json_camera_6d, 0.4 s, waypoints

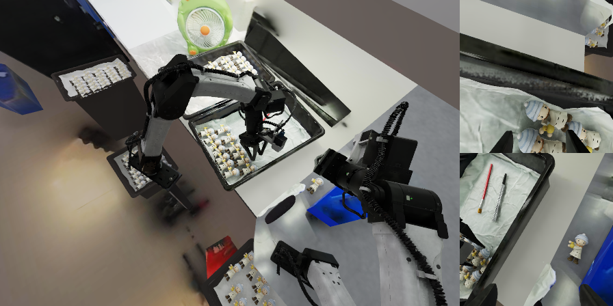R 270 36 536, 2 -17 99, 86 51 7, 70. L 96 6 706, 13 90 42, -68 39 -63, 44. Camera 721, 0 -45 -90
{"right": {"position": [0.270, 0.036, 0.536], "rotation": [0.517, -0.842, -0.152, 0.856, 0.512, 0.071], "gripper": 0.070}, "left": {"position": [0.096, 0.006, 0.706], "rotation": [0.726, 0.208, -0.655, -0.676, 0.390, -0.625], "gripper": 0.044}}

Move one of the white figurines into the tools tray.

{"right": {"position": [0.270, 0.037, 0.536], "rotation": [0.517, -0.843, -0.152, 0.856, 0.512, 0.071], "gripper": 0.070}, "left": {"position": [0.097, 0.034, 0.726], "rotation": [0.707, 0.335, -0.623, -0.708, 0.338, -0.621], "gripper": 0.045}}
